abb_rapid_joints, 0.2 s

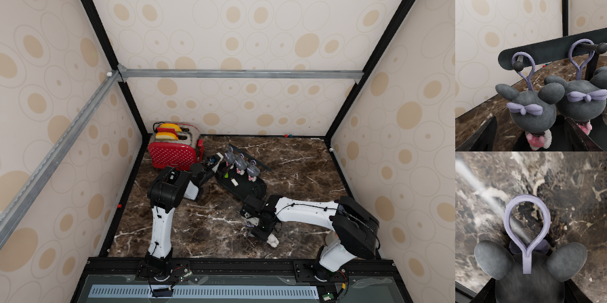R joints 57 93 52 -49 0 2, 142 -92 27, -1 -1 -100, 81 -59 0, 59. L joints -18 123 48 75 27 10, 459 71 122, 70 -71 0, -70 -69 -17, 73. Camera -139 71 893, 65 -1 -76, 0 -100 2
T_ROB_R: MoveAbsJ [56.6,93.2,51.7,-49.2,0.0,2.4], vmax, fine, tool0;
T_ROB_R: g_MoveTo 58.6;
T_ROB_L: MoveAbsJ [-18.2,122.9,48.1,74.8,26.9,10.0], vmax, fine, tool0;
T_ROB_L: g_MoveTo 73.3;

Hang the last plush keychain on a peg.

T_ROB_R: MoveAbsJ [56.8,91.9,53.3,-51.9,0.3,2.4], vmax, fine, tool0;
T_ROB_R: g_MoveTo 50.9;
T_ROB_L: MoveAbsJ [-17.5,121.2,45.1,76.2,27.7,10.2], vmax, fine, tool0;
T_ROB_L: g_MoveTo 73.8;
